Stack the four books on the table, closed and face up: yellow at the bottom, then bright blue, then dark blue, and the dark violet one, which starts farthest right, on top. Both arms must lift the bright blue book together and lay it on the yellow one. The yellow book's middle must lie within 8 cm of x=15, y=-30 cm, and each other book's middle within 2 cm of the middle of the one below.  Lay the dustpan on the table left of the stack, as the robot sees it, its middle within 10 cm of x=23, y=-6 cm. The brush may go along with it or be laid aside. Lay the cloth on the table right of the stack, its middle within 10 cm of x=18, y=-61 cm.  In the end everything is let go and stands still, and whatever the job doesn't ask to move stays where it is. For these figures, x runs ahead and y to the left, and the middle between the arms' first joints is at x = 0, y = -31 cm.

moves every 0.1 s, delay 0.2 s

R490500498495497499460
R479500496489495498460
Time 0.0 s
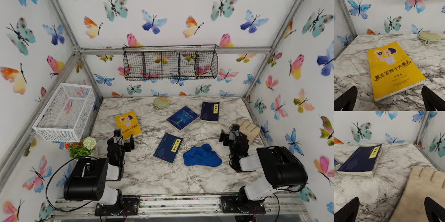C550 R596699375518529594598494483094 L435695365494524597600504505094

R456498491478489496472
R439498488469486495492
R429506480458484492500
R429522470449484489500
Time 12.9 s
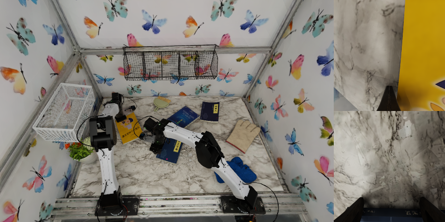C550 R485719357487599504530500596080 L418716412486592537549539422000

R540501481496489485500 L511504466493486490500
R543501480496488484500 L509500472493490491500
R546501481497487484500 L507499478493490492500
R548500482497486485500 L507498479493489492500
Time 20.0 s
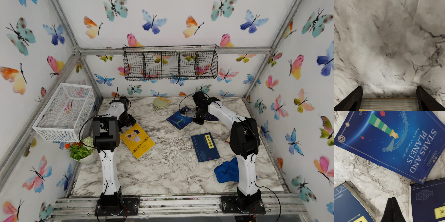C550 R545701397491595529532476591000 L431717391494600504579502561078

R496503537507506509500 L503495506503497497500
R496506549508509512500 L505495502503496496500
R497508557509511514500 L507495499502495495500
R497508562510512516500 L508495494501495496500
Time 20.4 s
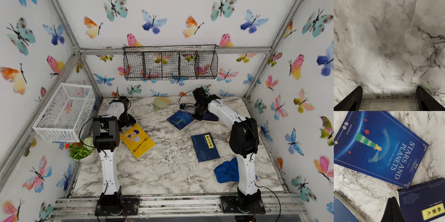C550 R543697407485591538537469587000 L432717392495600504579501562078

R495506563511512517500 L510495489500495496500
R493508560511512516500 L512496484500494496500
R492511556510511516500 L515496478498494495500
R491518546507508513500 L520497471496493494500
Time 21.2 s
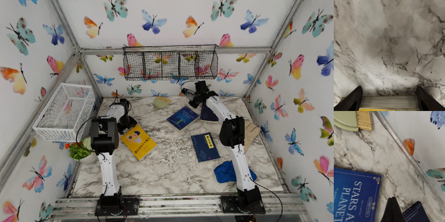C550 R541700439475576559561465571000 L435717386498600507573497568078

R497522509499502503500 L533499455492489491500
R498519507499501503500 L536500454492489491500
R498517507 L538500454492489492500
R499519504 L541500453493490492500
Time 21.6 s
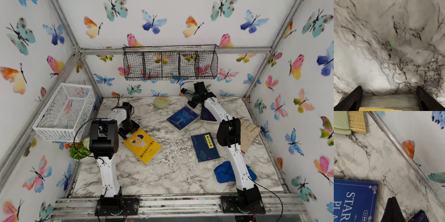C550 R540703442474575561563465570000 L442717377501600504568496574078

R499519504 L544500453493490492500
R500519503 L547501452492491491500
R500500500500500500500 L500500500500500500500
R500500500 L500500500
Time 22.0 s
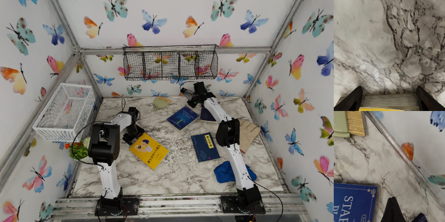C550 R539703443473574561563465570000 L450717369501600504564496576078

L497500504
L498500502
R501503502 L498500503
R501506501 L498500503
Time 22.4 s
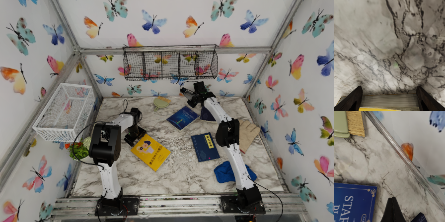C550 R539702443473574561563465570000 L452717368502600502564497577078

R500505501 L498500504
R501508500 L498497504
R502510500 L498495503
R504513498498501500500 L498492502
R505506498 L497489503
R505499500501502501500 L497486503500500500500
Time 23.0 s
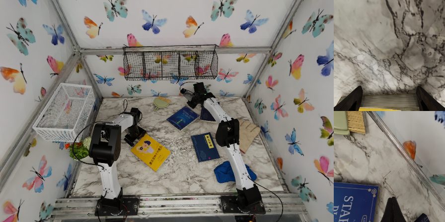C550 R539707441474577558563467571000 L452717368502600502564497576078

R506496500501502501500 L496484503
R505487502502502502500 L496482504499499499500
R504483503503502502500 L496481502499499498500
R504484503503502502500 L496482502498499498500
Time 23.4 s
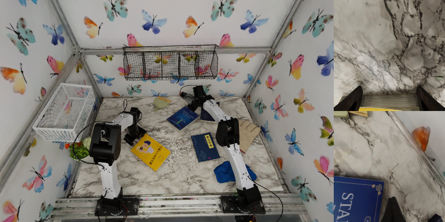C550 R541712440475579556563469572000 L451717368503600501565498576078

R503485502503501502500 L497483500
R503486502503501501500 L498484500
R502485501503501501500 L498485499499499499500
R502483502503501502500 L498485500
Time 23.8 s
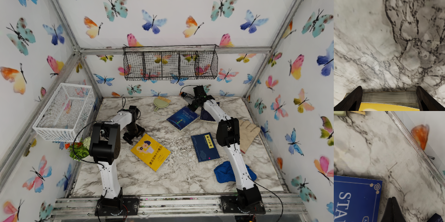C550 R542713440475580555563470571000 L450715369504600498565499576078

R502483502503501502500 L497485501
R502482502503501502500 L498486501
R502482502503501502500 L498486502
R502482502503501502500 L499487502
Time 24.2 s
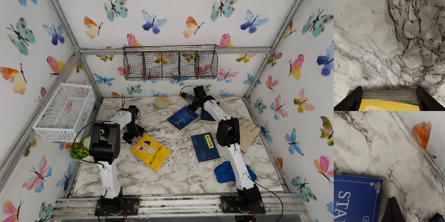C550 R542714440476580555563470571000 L450714368504600497565500576078

R501483503503501502500 L499487503
R500488503 L499488502
R499496501 L499490501
R499502499 L499492501
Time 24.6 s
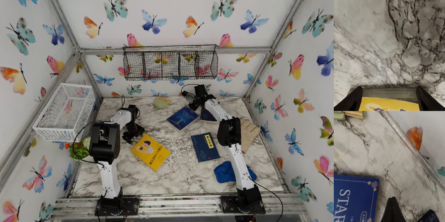C550 R542708441475578558564469570000 L450713369504600497565500576078

R499504499 L500493501
R499504499 L500493502
R499503499 L500494502
R499503499 L500495502
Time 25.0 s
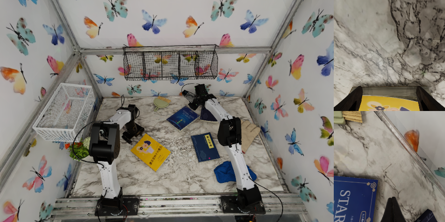C550 R542708441475577558565469570000 L450712368504600496565500576078

R500503499 L500498501
R500503499
R500502500
hold
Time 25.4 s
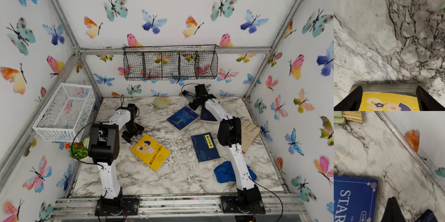C550 R542709440475578558565469570000 L450711369504600498565499576078

hold
L501505500499499499500
L502509499498499499500
L503512498497499498500
L504516497496499498500
L505517495496499498500
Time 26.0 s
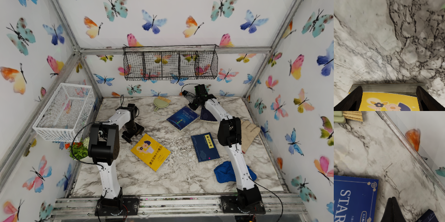C550 R542709440475578558565469570000 L450711369505600498564498577078

L506518494496499499500
L508518491496500499500
R500503499 L509518489496500500500
R500504499 L512516486496500500500
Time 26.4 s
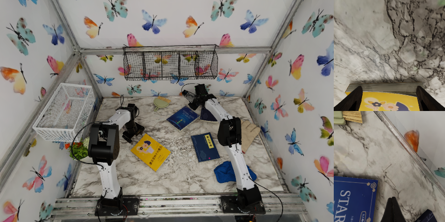C550 R542708441475577558565469570000 L451712369507600498562497578078

R500504499 L515513486496500500500
R500504499 L518510485497501499500
R500504499 L518507485
R500503499 L521506481497500498500
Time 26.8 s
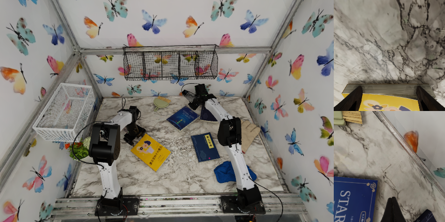C550 R542708441475577558565469570000 L453714366507600496562499579078

R500503499 L524505479497500498500
R500503499 L528505477496500497500
R500503499 L529506475496500497500
R500503499 L531506473496500497500
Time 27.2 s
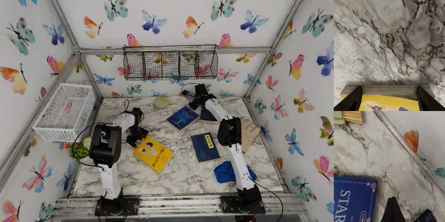C550 R542708441475577558565469570000 L458714362507600496561499579078

R500503499 L532506472496500497500
R500503499 L533505472496500497500
R500503499 L533505473496500497500
R500503499 L532505474496500497500
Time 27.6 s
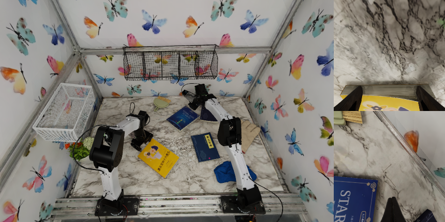C550 R542708441475577558565469570000 L467714356508600495562499579078

R500503499 L530505474496500497500
R501503499 L527506476496500497500
R501503499 L524506478496500497500
L519505481496500497500
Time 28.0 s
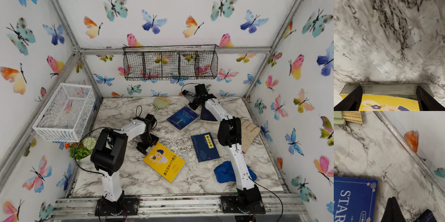C550 R542708441475577558565469570000 L475714350510599494562498578078

L516505484496500498500
R500498501 L512505486496500498500
R500498501 L510505487497501498500
R500498501 L508505488497501498500
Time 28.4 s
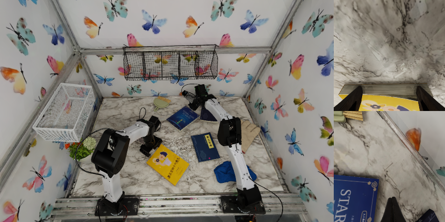C550 R542709440475578557565469570000 L479714348511599493562498579078

R499498501 L507505489497501499500
R500498501 L506505489497501499500
R500498501 L506505489497501499500
R500498501 L505505490497501499500
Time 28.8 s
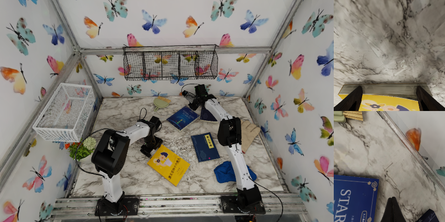C550 R542709440475578557565469570000 L480714348512599493561498579078

R500498501 L505506490497502499500
L504505491497502499500
L503504493
L501502496
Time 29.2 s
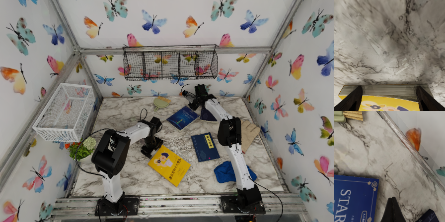C550 R542709440475578557565469570000 L481715346512599492561499579078

L500502498
L499502498
L499502498
R499498501 L499502499
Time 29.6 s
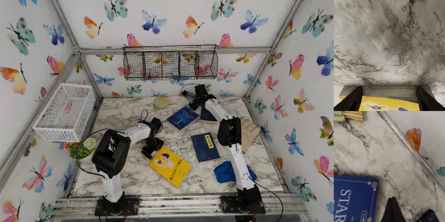C550 R542709440475578557565469570000 L481715345513599491562499579078

L499501499
hold
hold
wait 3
R501502500
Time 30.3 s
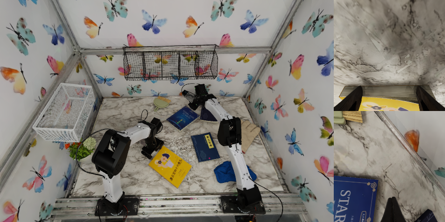C550 R542708441475577558565469570000 L481715345513599491562499578078

R501502500
R500507500 L497498501
R500513500499500500500 L495496503
R500520501498499501500 L493489505
R500526500497499502500 L493481508
R500529499496499502500 L493474510
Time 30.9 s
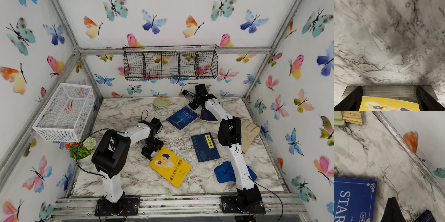C550 R542708441474576559565468569000 L481715344512599489563501577078

R500525499497499502500 L493470512503498500500
R500520498 L492470510503498500500
R499518498 L492471509504498500500
R497517495 L493472509504498500500
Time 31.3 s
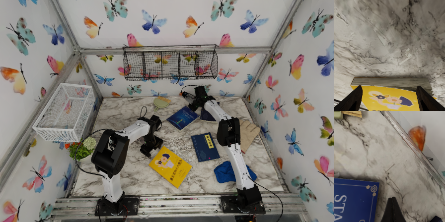C550 R542713442473577557565471570000 L480709345512598486564503577078

R496514495 L494474510505498500500
R495513493 L495478510505498499500
R495507494 L495481509506498499500
R493502494500500500500 L495483510506498499500
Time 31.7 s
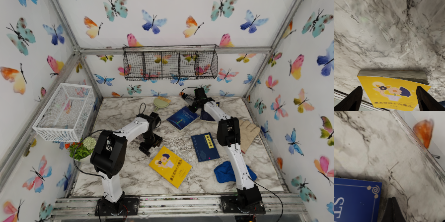C550 R542718441473578556564472571000 L479705345512598485564504577078

R490502491499498500500 L496483511506498499500
R487502489498497499500 L497485512507498499500
R484502487498495499500 L497486512507498499500
R480502486498493499500 L497487512507498499500
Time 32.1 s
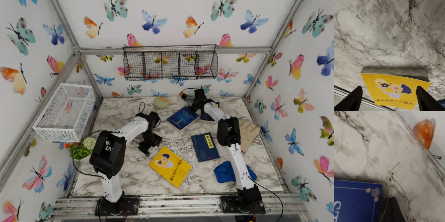C550 R541718442472576558564470570000 L478704345511598485564505577078

R479502485498492499500 L497487511507498499500
R477502483497491499500 L498488511506498499500
R472502482497490500500 L499493508504499500500
R467502479497487500500 L499498505
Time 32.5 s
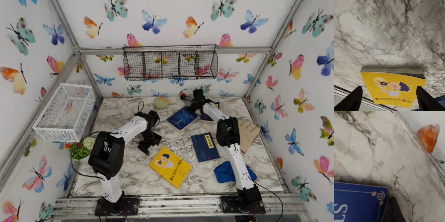C550 R539718441471576558562468572000 L478701346513598488563501578078

R463502477497485499500 L499502502
R462503475497484499500 L499502501
R461503473496484499500 L499502501
R460503471496484499500
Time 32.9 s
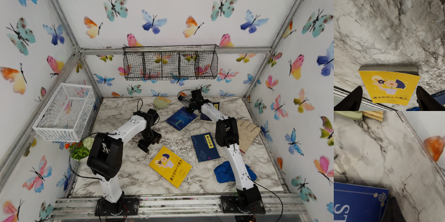C550 R533718439467575557554466577000 L478700347513599490563499578078

R461504470496484498500
R462503469497483498500
R463504467496483497500
R465504465496483497500
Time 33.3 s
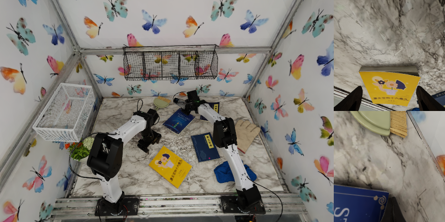C550 R524717435461575553544464582000 L478700347513599490563499578078

R465502464496483497500
R465502461495483496500
R466501460495483495500
R468501459494483495500
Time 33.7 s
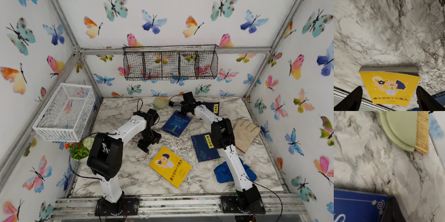C550 R515718430457576549532462587000 L478700347513599490563499578078

R471501459494484495500
R478497463494487496500
R483494467493489497500
R490483473494492498500
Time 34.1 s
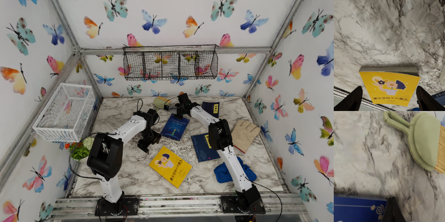C550 R507718424454577543520461590000 L478700348513599490563499578078

R493473478494494498500
R494465478495496499500
R493458479497496500500
R494464480497497500500
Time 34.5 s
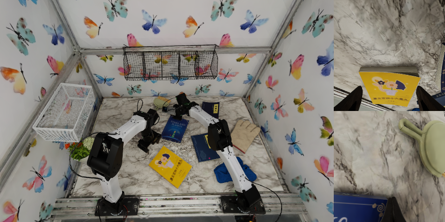C550 R506715420454580539515464592000 L478700348513599490563500578078

R495465484
R496469488
R497473490
R496477491
